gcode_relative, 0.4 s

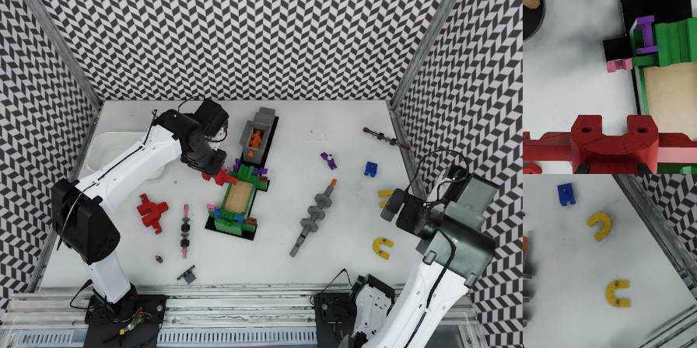R 138 -383 286, 52 -30 -80, -50 -87 0, 105. L 338 86 169, 26 -10 -96, -41 -91 -2, 26. Camera -119 -39 880, 52 -1 -85, -1 -100 1

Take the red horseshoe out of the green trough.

T2 G91 G1 X21.5 Y47.8 Z-17.3 A0.2 B-0.7 C-9.2 S0.0
